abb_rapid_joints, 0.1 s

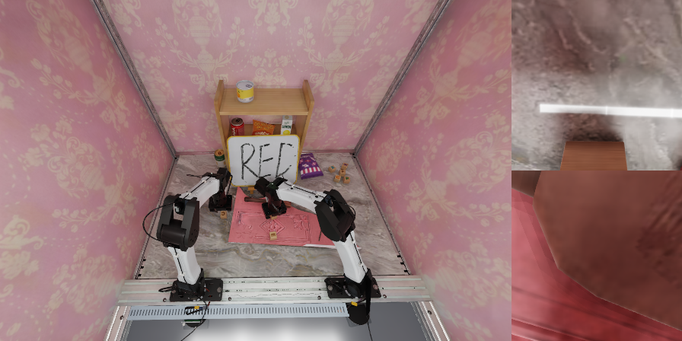R joints 44 127 98 -61 1 26, 307 -16 28, -1 -1 -100, 29 -96 1, 53. L joints -13 109 75 -58 0 -15, 324 229 53, -3 1 -100, 3 -100 -1, 53. Camera -92 69 894, 62 0 -79, -1 -100 -1
T_ROB_R: MoveAbsJ [43.6,127.5,98.4,-61.3,0.5,26.3], vmax, fine, tool0;
T_ROB_R: g_MoveTo 53.2;
T_ROB_L: MoveAbsJ [-13.3,108.7,74.6,-58.0,-0.4,-15.0], vmax, fine, tool0;
T_ROB_L: g_MoveTo 53.0;

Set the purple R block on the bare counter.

T_ROB_R: MoveAbsJ [43.7,127.4,98.3,-61.0,0.3,26.1], vmax, fine, tool0;
T_ROB_R: g_MoveTo 54.0;
T_ROB_L: MoveAbsJ [-13.4,105.6,77.0,-62.8,-0.3,-15.1], vmax, fine, tool0;
T_ROB_L: g_MoveTo 53.8;
